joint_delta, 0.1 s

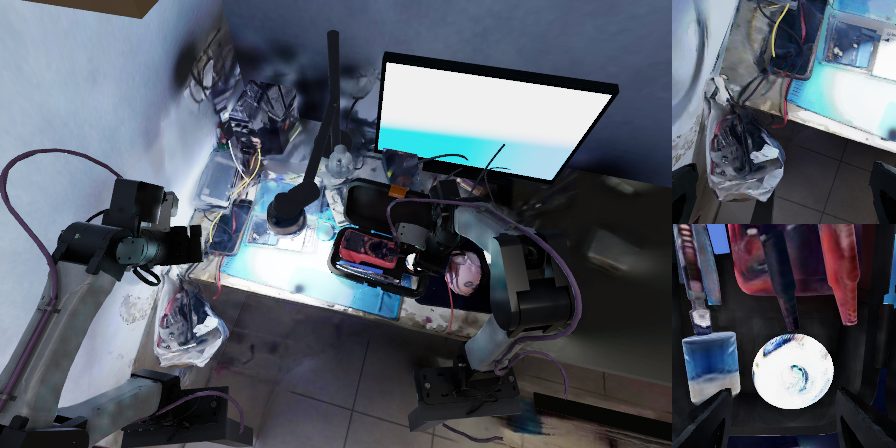R joints 3 94 53 -44 -13 -63, 282 -259 63, 8 23 -97, 92 -40 -2, 54. L joints -16 66 71 -68 -6 -15, 257 257 262, 48 -2 -88, 0 -100 2, 89. Camera -136 -35 937, 53 -3 -85, -8 -100 -2

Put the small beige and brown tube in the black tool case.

R497485510488502502499 L500500500500500500501
